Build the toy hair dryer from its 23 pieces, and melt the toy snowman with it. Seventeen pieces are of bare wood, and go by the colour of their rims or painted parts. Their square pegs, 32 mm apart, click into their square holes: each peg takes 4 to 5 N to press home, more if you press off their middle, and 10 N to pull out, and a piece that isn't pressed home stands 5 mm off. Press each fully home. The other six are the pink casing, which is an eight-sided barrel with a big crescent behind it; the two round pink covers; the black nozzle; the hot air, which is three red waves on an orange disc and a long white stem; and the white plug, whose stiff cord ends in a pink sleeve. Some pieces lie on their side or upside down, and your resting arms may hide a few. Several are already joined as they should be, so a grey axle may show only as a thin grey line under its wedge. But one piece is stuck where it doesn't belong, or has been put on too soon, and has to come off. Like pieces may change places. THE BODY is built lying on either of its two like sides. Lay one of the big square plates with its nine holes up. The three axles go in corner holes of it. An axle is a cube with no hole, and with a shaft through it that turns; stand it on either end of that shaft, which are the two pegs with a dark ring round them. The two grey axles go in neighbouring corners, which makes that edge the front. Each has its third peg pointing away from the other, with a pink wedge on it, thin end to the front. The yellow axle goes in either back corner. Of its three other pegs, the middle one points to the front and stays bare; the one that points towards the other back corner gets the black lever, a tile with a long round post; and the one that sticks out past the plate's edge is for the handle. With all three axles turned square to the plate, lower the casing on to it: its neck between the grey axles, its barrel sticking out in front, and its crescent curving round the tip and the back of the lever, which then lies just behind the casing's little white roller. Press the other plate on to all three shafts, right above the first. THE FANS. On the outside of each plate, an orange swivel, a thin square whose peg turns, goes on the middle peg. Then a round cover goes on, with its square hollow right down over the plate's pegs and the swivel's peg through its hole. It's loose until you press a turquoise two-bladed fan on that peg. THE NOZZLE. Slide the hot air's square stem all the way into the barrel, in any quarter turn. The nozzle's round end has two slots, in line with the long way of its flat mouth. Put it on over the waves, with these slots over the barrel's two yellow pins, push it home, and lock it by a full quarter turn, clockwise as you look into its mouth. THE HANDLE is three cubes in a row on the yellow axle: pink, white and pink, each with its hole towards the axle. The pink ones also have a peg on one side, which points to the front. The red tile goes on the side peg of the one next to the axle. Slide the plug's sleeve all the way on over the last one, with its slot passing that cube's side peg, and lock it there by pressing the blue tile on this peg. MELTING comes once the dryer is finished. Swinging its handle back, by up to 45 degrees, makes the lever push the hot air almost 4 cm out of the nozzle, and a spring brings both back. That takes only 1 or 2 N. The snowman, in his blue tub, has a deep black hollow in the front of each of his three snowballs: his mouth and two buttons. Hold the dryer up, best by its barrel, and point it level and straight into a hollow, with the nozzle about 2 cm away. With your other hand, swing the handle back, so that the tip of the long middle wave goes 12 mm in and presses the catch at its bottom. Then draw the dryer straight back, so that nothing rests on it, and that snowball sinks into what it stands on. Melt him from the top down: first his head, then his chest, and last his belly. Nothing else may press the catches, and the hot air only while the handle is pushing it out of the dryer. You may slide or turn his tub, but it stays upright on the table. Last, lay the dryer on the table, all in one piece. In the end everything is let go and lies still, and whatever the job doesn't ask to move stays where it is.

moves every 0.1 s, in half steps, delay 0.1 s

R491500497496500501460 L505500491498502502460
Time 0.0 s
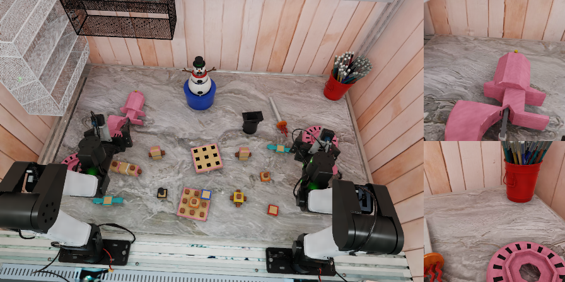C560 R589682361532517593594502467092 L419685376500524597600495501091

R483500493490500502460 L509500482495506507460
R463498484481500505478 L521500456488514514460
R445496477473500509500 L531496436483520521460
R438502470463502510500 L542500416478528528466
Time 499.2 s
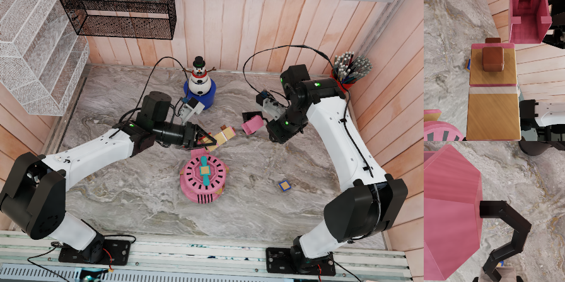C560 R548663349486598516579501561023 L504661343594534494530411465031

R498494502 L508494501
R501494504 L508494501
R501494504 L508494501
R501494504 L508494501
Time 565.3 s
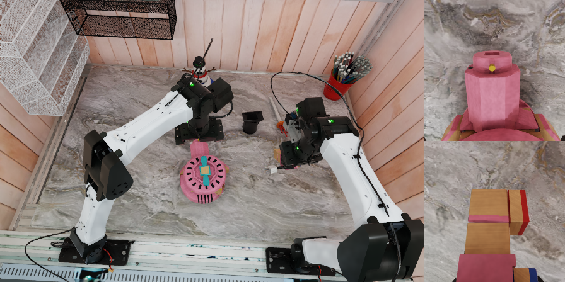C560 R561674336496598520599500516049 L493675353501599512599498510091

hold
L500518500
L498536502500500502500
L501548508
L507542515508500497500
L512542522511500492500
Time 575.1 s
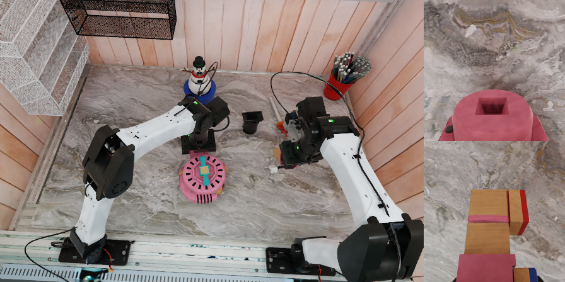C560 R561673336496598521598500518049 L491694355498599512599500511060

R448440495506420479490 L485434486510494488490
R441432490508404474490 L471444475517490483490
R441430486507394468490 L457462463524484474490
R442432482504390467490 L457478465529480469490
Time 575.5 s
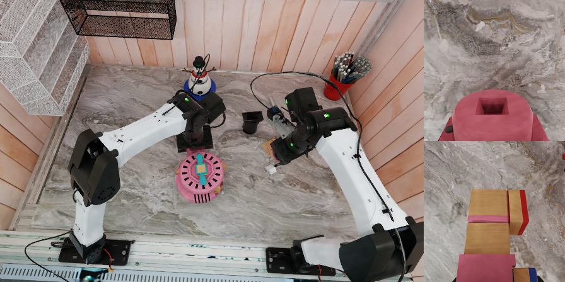C560 R551661338495596527581488558049 L486684350504598517599493514060

R444440481504386465490 L467486473534476462490
R446448481506386462490 L479486485538474459490
R446464481505386461490 L486482492543472454490
R446476481507386460490 L487478496542472452490
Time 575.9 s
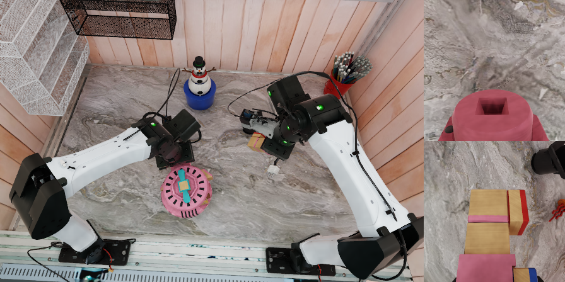C560 R541651337493595530542475588049 L476684341513595528596481520060

R445492485509386460490 L490476500544472450490
R445500487511386459490 L493472505544472450490
R442502492514386461490 L510470525546470447490
R438500496516384463490 L526468542547468445490
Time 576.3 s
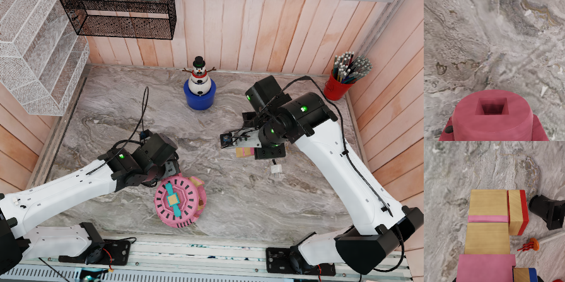C560 R532649335493595530484469594049 L468684334524586545589462525060

R443498502517396469490 L543466564549466443490
R448498503517406471490 L551460574552466438490
R462498503514428477490 L554450580557464433490
R472496503511446484490 L555442582561462431490
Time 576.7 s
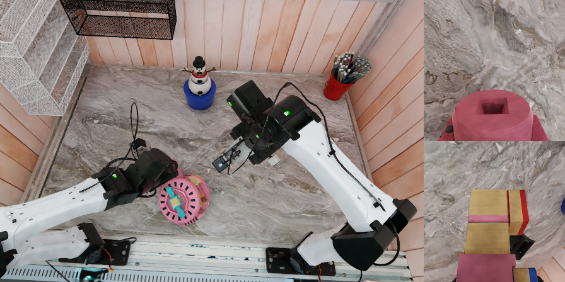C560 R523650334491594532437469571049 L469687336531574560579445527060

R484496503508466490490 L547442581559460433490
R490498502505480493490 L538446579556460436490
R492498501503488495490 L530440568549466445490
R494500499503492495490 L524432557542470452490
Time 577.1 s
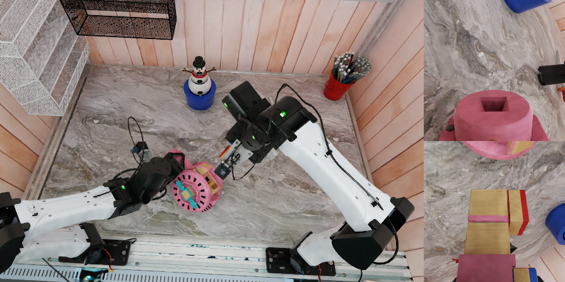C560 R521649334489594533425470559049 L476686344537550578560423521060

R494500499502494498490 L518426544532476462490
R494500499502494498490 L519422537524482465490
R496500499 L518428531521486468490
R496500499 L521430529520488466490
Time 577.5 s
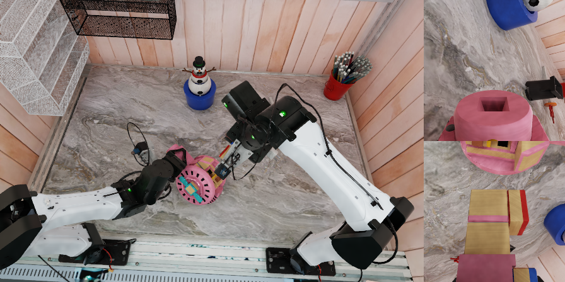C560 R521649334489594534424470558049 L476685346534545583558421520060

R496500499 L521430529520490466490
R496502499 L523430526519490466490
R496500499 L523430526519490466490
R496502499 L523430528519490466490
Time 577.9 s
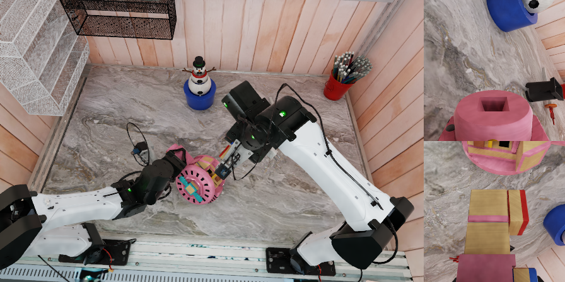C560 R521649334489594534424470558049 L476685346533545583558421520060

R495502497 L523430528519490466490
R495502497 L523430528519490466490
R495502497 L523432526519490466490
R495502497 L523432526519490466490
R495502497 L523436525519492468490
R498502498 L522440523517494471490
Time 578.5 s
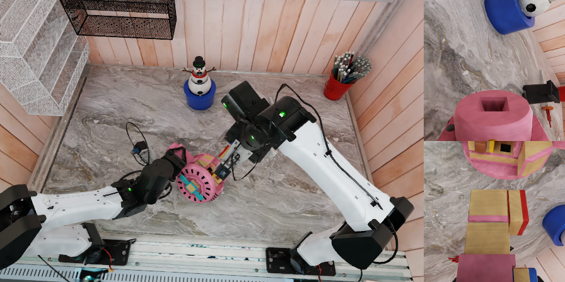C560 R521649334489593534423470557049 L476683347532543584556420520060

L522440523517494471490
L522442523517494471490
L522442523517494471490
L522442523517494471490
L522442523517494471490
L522442523517494471490
L522442521517494471490
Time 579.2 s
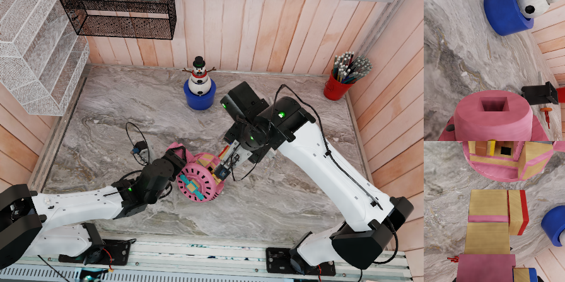C560 R520649334489593534423470557049 L476683347532543585555419520060

L519446517516496475490
L517454513514498477490
L514462510511500482490
L514466508511500484490
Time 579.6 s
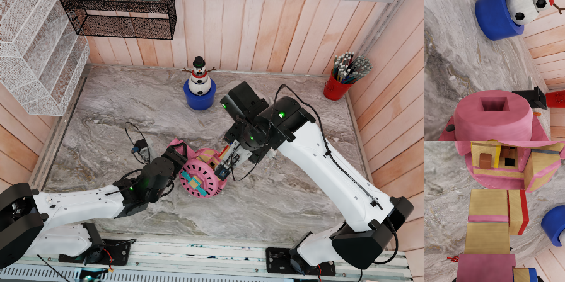C560 R520649334489593534423470556049 L477680349532539586551416519060

L512468508509500484490
L512468508509500484490
L512468508509500484490
L514468508509500484490
L514468508509500484490
L512470508510500486490
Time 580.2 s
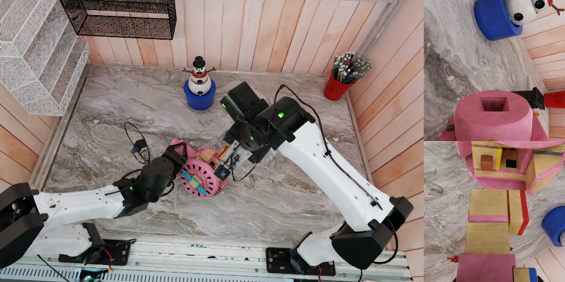C560 R520649334489593534423471557049 L477680349533538587550415519060

L511470506510500486490
L511472506510500488490
L509472507508500488490
L509474507508500488490
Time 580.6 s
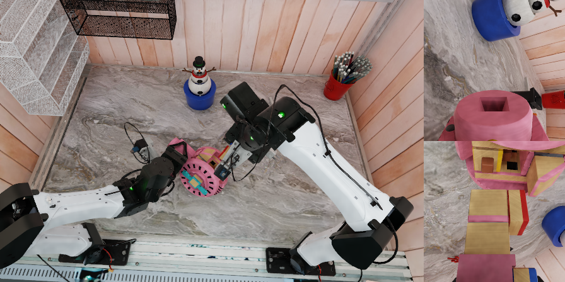C560 R520649334489593534423471557049 L477679349533537587549415518060

L509474507508500488490
L509474507508502488490
L509476507508502488490
L511474506508502488490
L513476504508502488490
L513476504508502488490
L511476504508502488490
L509476507508500488490
L509476505508500488490
L513462504513494492490
L514450502515488493490
L514452502515488493490
L505464505511490492490
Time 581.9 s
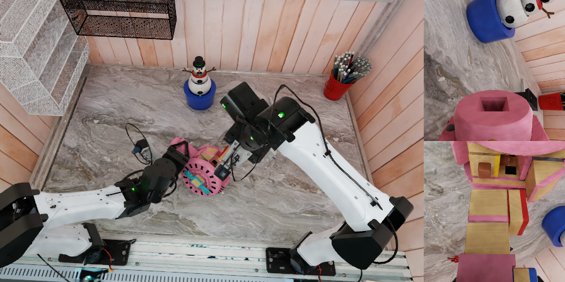C560 R520649334489593534423471557049 L479676349532534589548414516060

L495482507507492495490
L495490505505494495490
L497492505505496495490
L501492504503498495490
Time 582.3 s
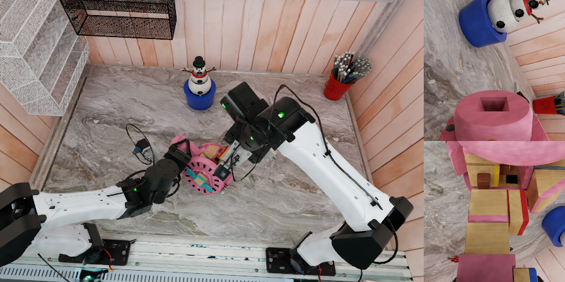C560 R520649334489593534423471557049 L480674349529532590547413515060

L501492504503498495490
L500490502503500495490
L501490504503500493490
L503490504505500493490
L503488504505500493490
L503488504505500493490
L503490504505500493490
L503488504505500493490
L503488504505500493490
L497492505501498494490
L491494506499496494490
L493494505499496494490
L493490507501496494490
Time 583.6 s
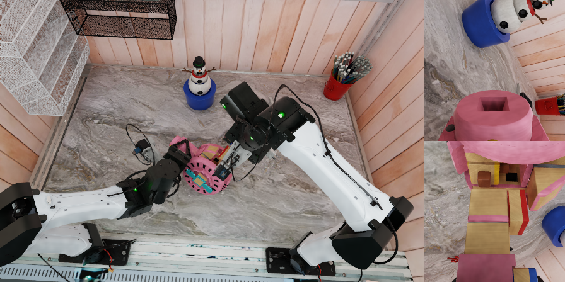C560 R520649334489593534423471557049 L479675348528534590549414517060

L497486509503498493490
L499486508505498493490
L499484508505498493490
L499484508505498493490
L499484508505498493490
L499484508505498493490
L499484508505498493490
L501484506505498493490
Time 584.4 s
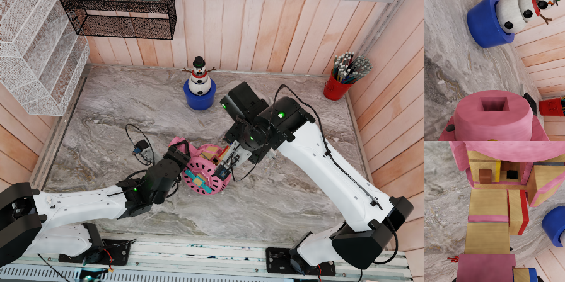C560 R520649334489593534423471557049 L479676349527534590549415518060

L503484506505500493490
L503486504505500493490
L503488504503500495490
L502490502
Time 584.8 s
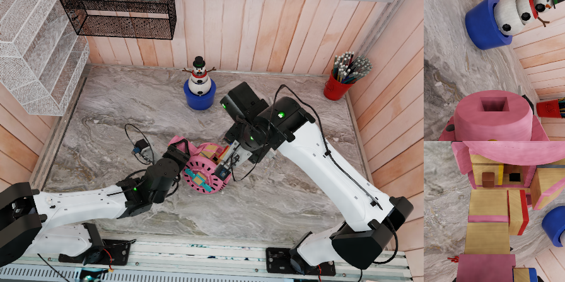C560 R520649334489593534423471557049 L479675349528533590548414517060

L502492502
L502492502
L502492502
L502492502
L502492502
L502492502
L500492502
L500494502
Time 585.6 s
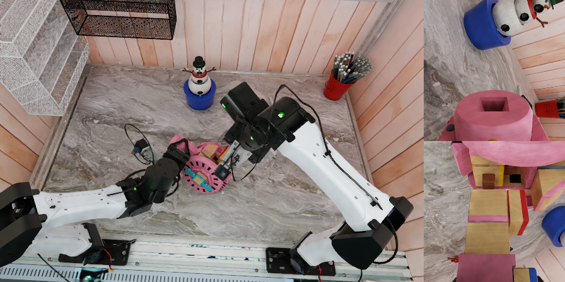C560 R520649334489593534423471557049 L479675349528533590547413517060

L500496500
hold
hold
hold
L504498497
L505498495500502498490
L505498495
L505498495
L505498495
L505500495
L504500497
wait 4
L502498498
hold
hold
hold
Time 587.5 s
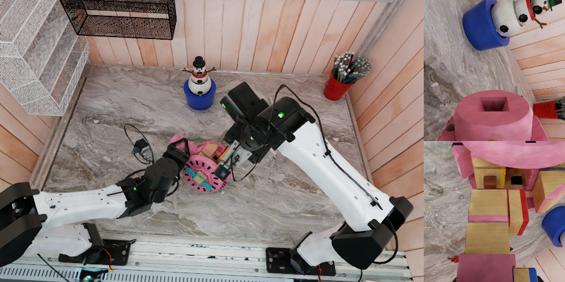C560 R520649334489593534423471557049 L479674349528532590546413517060

L502500500
hold
hold
hold
hold
L502500498500502502490
L504498497
hold
hold
L500500500
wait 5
L502494502502500500490
L505488505502500498490
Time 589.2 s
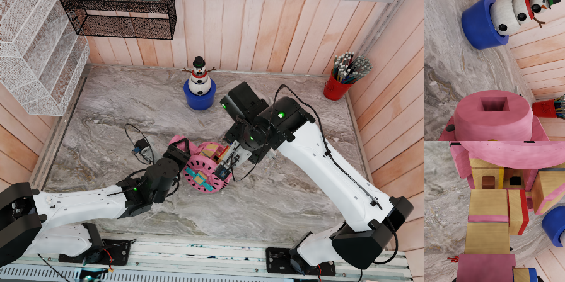C560 R520649334489593534423471557049 L479674349528532590546413517060

L509480507503500495490
L509476507503500493490
L511478504503500493490
L509480505
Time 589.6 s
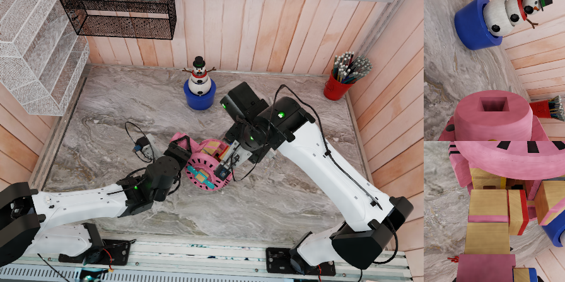C560 R520649334489593534423471557049 L481671350529530591544411515060

L509480505503500495490
L509476507503500493490
L509478507503500491490
L507478505503500491490
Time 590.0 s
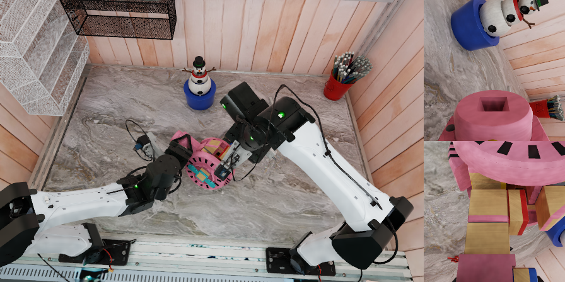C560 R521649334489593534423471557049 L481670350529530591545412514060

L502492502501500494490
L498506498499500496490
L500506498
L499506496
L500506498
L498504498
L498506498
L498506498
L498506498
L500504498
L499504496
L500506498
L498506498
L498504498
L498506498
R500504498498500500490 L504490501502500489490
R497506496496500501490 L509474505504502485490
R491518485488498502490 L517426507512502461490
R484532476480494501490 L526378510522502437490
R481540471476492502490 L532348511527502422490
R476546466472492503490 L537320512531502407490
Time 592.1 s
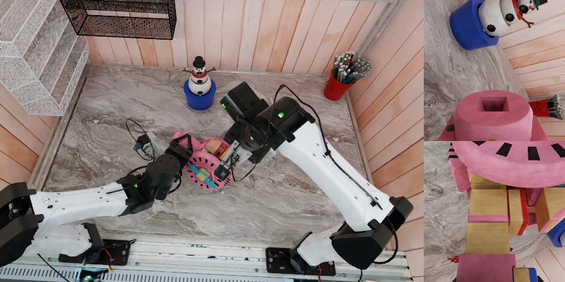C560 R520650334489594533423471557049 L482669350530529591545412514060

R480540469476492502490 L532338511528502416490
R483536472478494502490 L528352511525500423490
R491520485488496500490 L516412509514500453490
R502504498498500498490 L505470505505500483490
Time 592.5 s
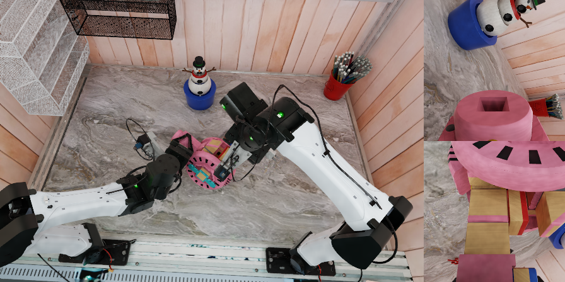C560 R520650334489594533423471557049 L482669350530529591545412513060

R502500500500500500490 L503486504503500491490
R505496503502502500490 L502502502500500498490
R505496503
R505496503 L504500501
R502496502 L504500501
R502496502 L504500501
R502496502 L504500501
R502496502 L504500501
R500496500 L504500501
R500496500
R500496500
R502496502
R502496502
R502496502
R500496500
R500496500
R500496500
R500498500
R498500498500500500490
R498500498500500500520
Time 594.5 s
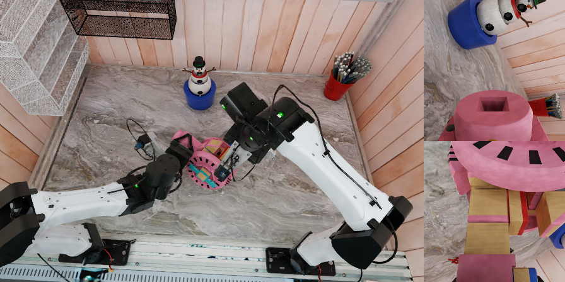C560 R520650334489594533423471557049 L482669350530529591545412514060

R500500498500500500520
R500500500500500500514
hold
hold
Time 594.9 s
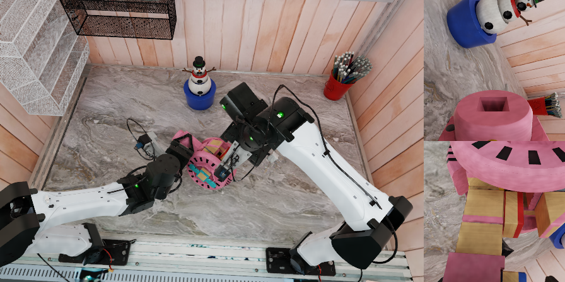C560 R520650334489594533423471557067 L482669350531529591544411513060

hold
R504494497502500502500
R505486495503500504500
R510470488508500509500
R515454481514500512500
R517448479517500513500
R515452481514500512500
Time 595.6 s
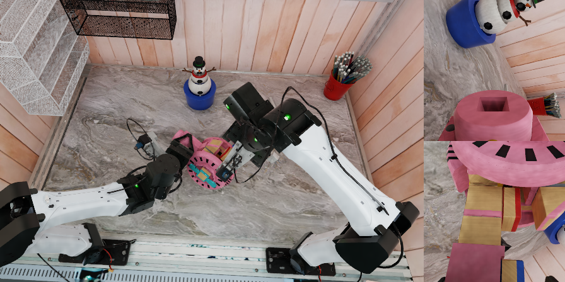C560 R522646333486592537424467555067 L482669350531529591544411513060

R508468488507500507500
R501478492
R500470486500502502500
R500460478498506502500
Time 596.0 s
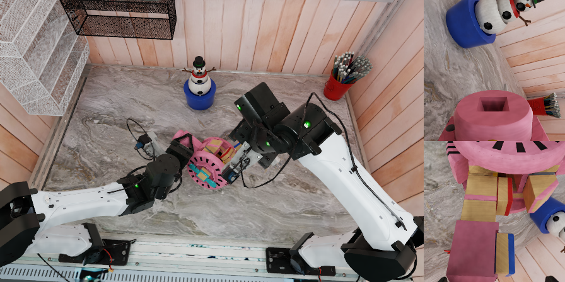C560 R523640330482589541425460553067 L482669350531529591544411513060

R519470460497520509500
R543488444494534513500
R568502435492550522494
R582500435493562530494
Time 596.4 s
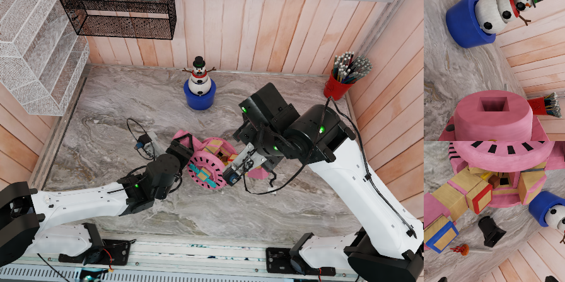C560 R525636326482589543432457560066 L482669350531529591544411513060

R581498466492572534500
R575502497488578535500
R571508534484586537500
R566512552481588542500
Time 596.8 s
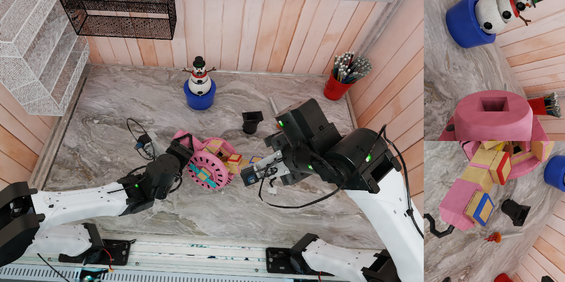C560 R539634321484586548464450579062 L482669350531529591544411513060

R565510560480592546500
R560504567482592550500
R557498569487592553500
R557490571491592554500
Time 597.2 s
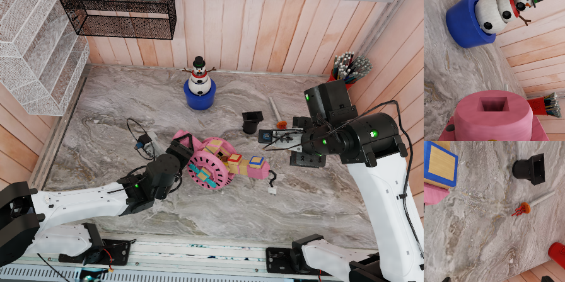C560 R553637330492589544517457589062 L482669350531529591544411513060

R559490571493594554500
R557492573493594552500
R549514575492586548500
R542532576494580546500
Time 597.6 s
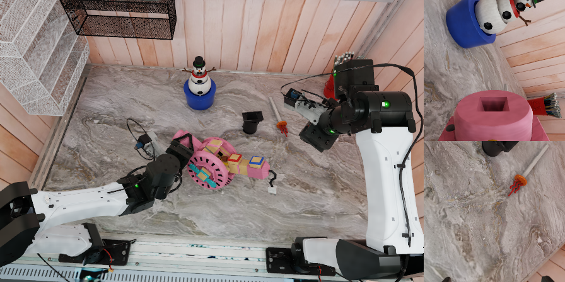C560 R567638343494590542570473566062 L482669350531529591544411513060

R530566578495566539500
R521592584498556533500
R511620589499546527500
R507630600504540522500
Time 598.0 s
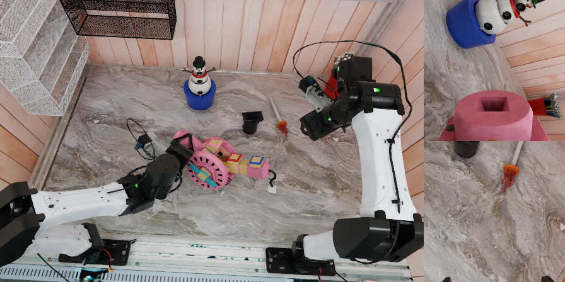C560 R571653352493593537589489544062 L482669350531529591544411513060

R508628606507538519500
R509624610511536516500
R510606604513532516500
R508592592513528514500
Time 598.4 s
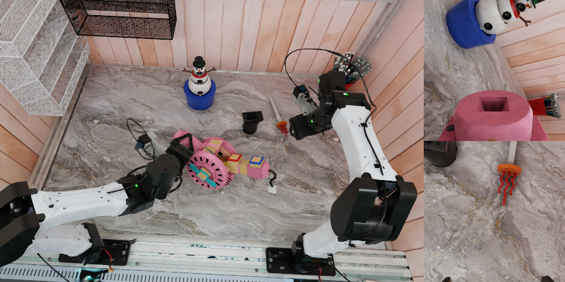C560 R572673362493594534595496530062 L482669350531529591544411513060

R505570576512522510500
R503556562512516508500
R500540547509512507500
R498532533509508505500
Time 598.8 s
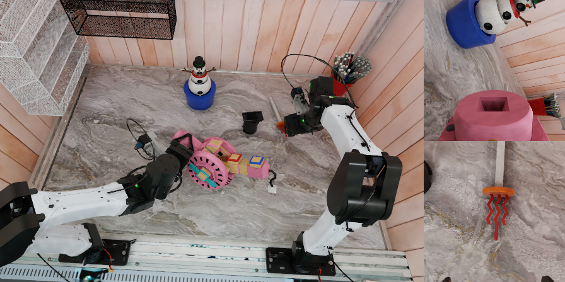C560 R574686372494592538598499520062 L482669350531529591544411513060

R498520523507504505500
R498514514505504503500
R498510511
R497510507
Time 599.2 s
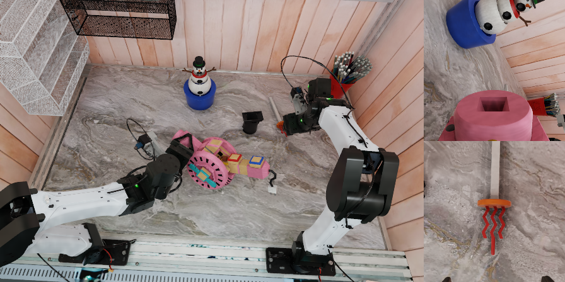C560 R574687375494591540598498519062 L482669350531529591544411513060

R499512504
R499512504
R496512503
R496512503
R498512502
R498512502
R498512502
R496512503
R496512503
R498512502
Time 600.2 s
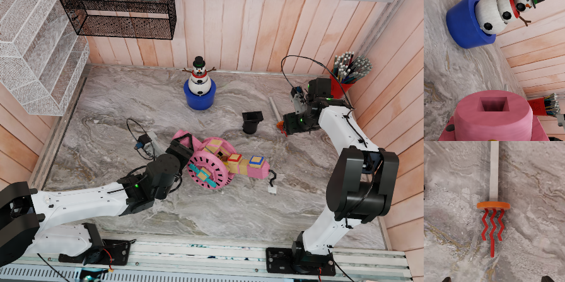C560 R574687375494591541598499518062 L482669350531529591544411513060

R498510502
R498510502
R496510501
R498510500
R496510501
R498508502
R496508503
R498508502
R496508503
R498508502
R498508502
R495526509
R493544517
R492560524498504502500
R493564528498506502500
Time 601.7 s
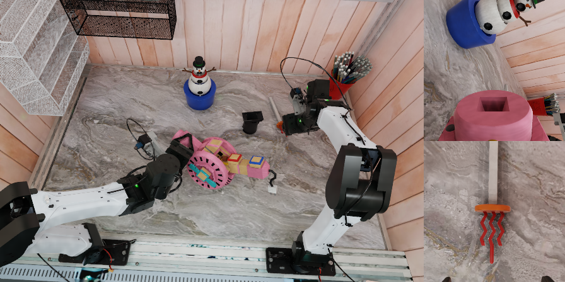C560 R574691376494591540598499517062 L482669350531529591544411513060

R491560530
R492556534
R492556534
R494558534
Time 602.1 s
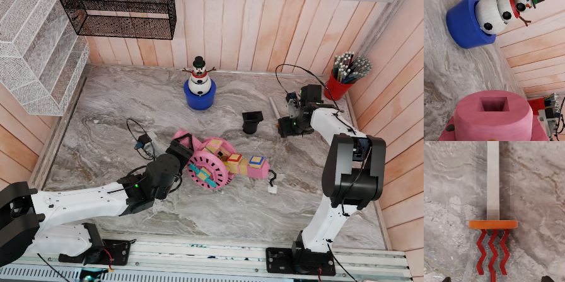C560 R573701379493592538599501516062 L482669350531529591544411513060

R494540525
R495522517
R496506511
R495502507
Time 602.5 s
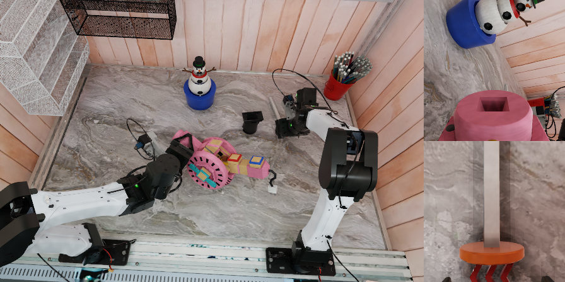C560 R573707383493592539599501515062 L482669350531529591544411513060

R494504503
R494504503
R496504501
R496504501
R496504501
R496504501
R496504501
R496504501
R496504501
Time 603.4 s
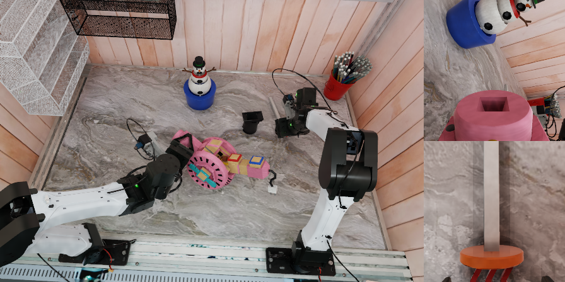C560 R572707383493591540599500515062 L482669350531529591544411513060

R498504500
hold
hold
hold
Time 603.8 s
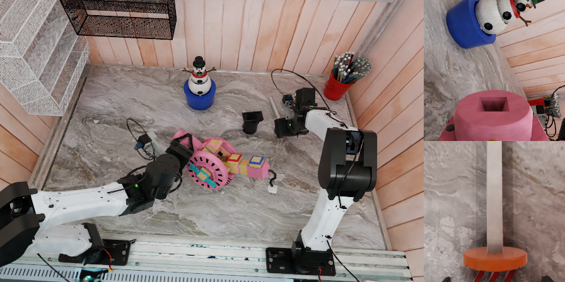C560 R572707383493591540599500515062 L482669350531529591544411513060

R500502500500500500460
R500502500500500500460
R500502500500500500472
R500502500500500500487
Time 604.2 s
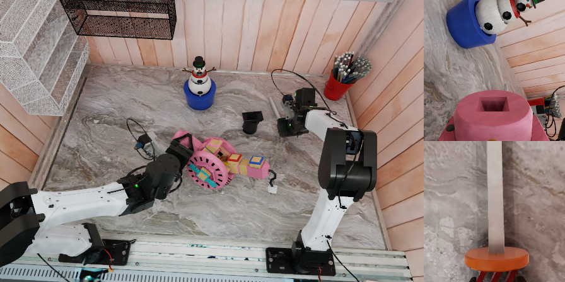C560 R572707383494591540599500515027 L482669350531529591544411513060

R500502500500500500488
R500502498500500500488
hold
hold
